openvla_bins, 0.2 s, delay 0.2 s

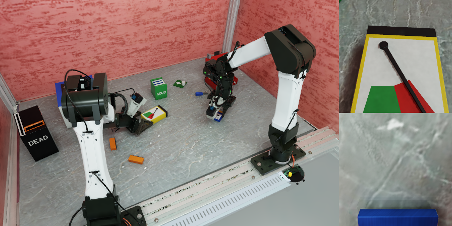R 210 2 1015, -3 78 63, -84 -36 40, 42. L -106 23 993, 68 -3 73, 64 51 -57, 83. Camera 701, -1 -74 -67

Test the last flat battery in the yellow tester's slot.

128 128 128 128 128 128 95 128 128 128 128 128 128 226
